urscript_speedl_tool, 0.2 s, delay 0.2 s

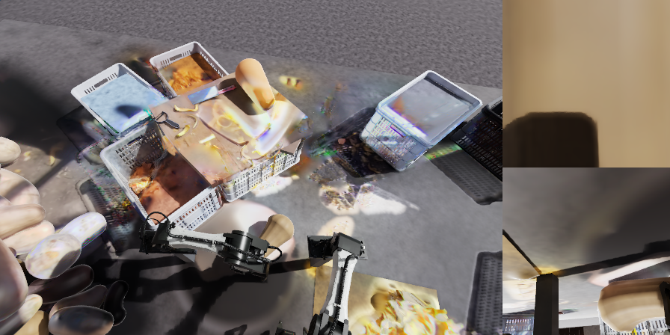R 159 1123 -77, 8 80 60, -97 -8 23, 93. L 14 1194 203, 26 89 38, 69 10 -72, 90. Camera 1268, 0 87 50, 100 0 0

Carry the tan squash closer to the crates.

speedl(in_tool([0.000, 0.000, 0.000, 0.00, 0.00, 0.00]), a=5) # right
rq_move(0) # right
speedl(in_tool([-0.057, 0.004, -0.042, -0.05, -0.03, -0.01]), a=5) # left
rq_move(121) # left
